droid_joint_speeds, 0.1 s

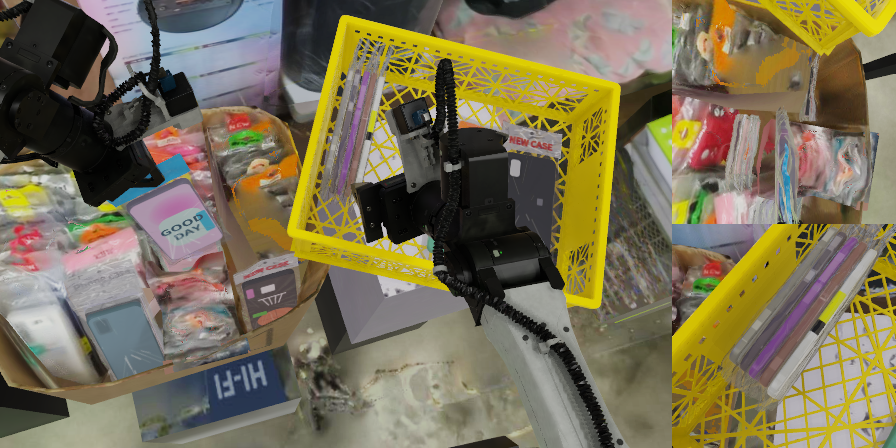R joints 10 74 54 -28 -11 -7, 349 -217 166, 63 30 -72, 38 -92 -6, 94. L joints -27 111 111 -76 27 33, 337 56 199, -1 -50 -87, -89 -39 23, 1. Camera 51 -79 928, 30 -8 -95, -3 -100 8

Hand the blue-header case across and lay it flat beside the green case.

[0.40, -0.33, -0.36, 0.38, 0.01, 0.11, 0.00, 0.03, 0.10, 0.26, -0.19, 0.11, -0.38, 1.00]
